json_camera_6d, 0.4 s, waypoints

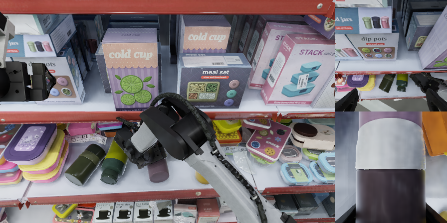R -52 181 847, 26 22 94, 89 -43 -15, 81. L -282 -62 417, -2 -16 99, 100 0 2, 93. Camera 757, 1 -73 -68
{"right": {"position": [-0.052, 0.181, 0.847], "rotation": [-0.375, -0.875, 0.307, 0.890, -0.432, -0.146], "gripper": 0.081}, "left": {"position": [-0.282, -0.062, 0.417], "rotation": [0.002, -0.987, -0.163, 1.000, -0.001, 0.020], "gripper": 0.093}}

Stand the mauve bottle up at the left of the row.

{"right": {"position": [-0.054, 0.146, 0.774], "rotation": [-0.353, -0.895, 0.274, 0.900, -0.405, -0.162], "gripper": 0.061}, "left": {"position": [-0.282, -0.062, 0.417], "rotation": [0.002, -0.987, -0.163, 1.000, -0.001, 0.020], "gripper": 0.093}}
